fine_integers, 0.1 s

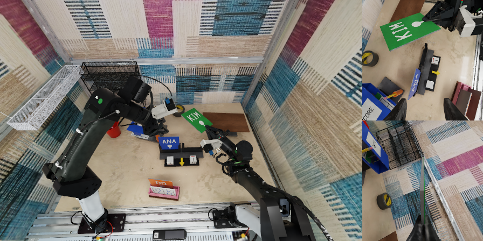R 332 -188 263, 73 66 19, 8 -36 93, 4. L 284 2 344, 22 -58 -78, -96 -26 -7, 50. Camera -66 -59 784, 65 -1 -76, -3 -100 -1
33185,-18840,26290,9811,14929,20888,386,28370,222,34385,21124,-16498,7925,5047

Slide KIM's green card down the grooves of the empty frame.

33280,-18954,27792,9394,14581,20973,0,31394,-2477,35117,21488,-10451,6070,4996
